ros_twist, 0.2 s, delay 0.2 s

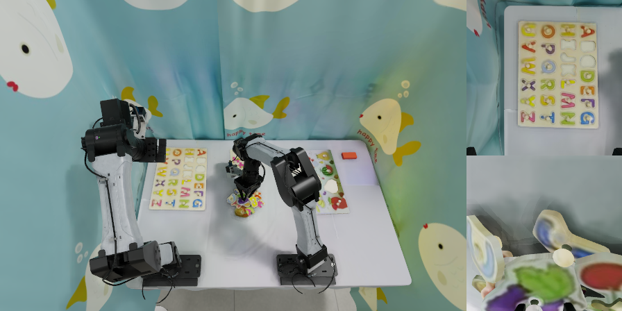R 248 -32 30, -43 10 -90, 58 -73 -36, 26. L 277 274 311, 45 1 -89, -1 -100 -2, 95. Camera -115 18 930, 52 0 -85, -1 -100 0

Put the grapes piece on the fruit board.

right_twist: {linear: {x: 0.001, y: -0.002, z: -0.001}, angular: {x: 0.01, y: 0.00, z: 0.02}}
right_gripper: {position: 0.023}
left_twist: {linear: {x: 0.000, y: 0.000, z: 0.000}, angular: {x: 0.00, y: 0.00, z: 0.00}}
left_gripper: {position: 0.095}
